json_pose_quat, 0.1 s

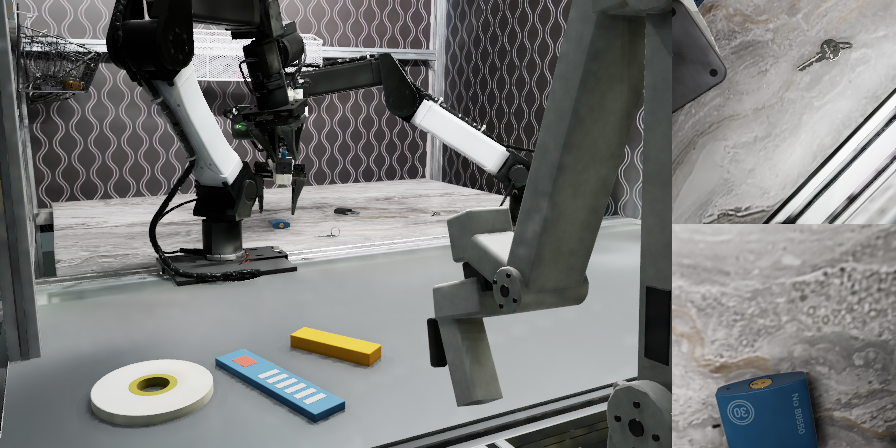R 249 126 40, -22 14 -97, 26 96 8, 61. L 98 162 164, 11 -26 -96, -72 -69 10, 37. Camera -944 541 271, 89 -41 -21, -42 -91 0
{"right": {"position": [0.249, 0.126, 0.040], "rotation": [0.117, -0.124, -0.984, -0.058], "gripper": 0.061}, "left": {"position": [0.098, 0.162, 0.164], "rotation": [0.097, 0.914, -0.381, 0.102], "gripper": 0.037}}

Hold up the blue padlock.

{"right": {"position": [0.246, 0.124, 0.028], "rotation": [0.121, -0.134, -0.982, -0.045]}, "left": {"position": [0.097, 0.157, 0.171], "rotation": [0.118, 0.907, -0.387, 0.117], "gripper": 0.036}}
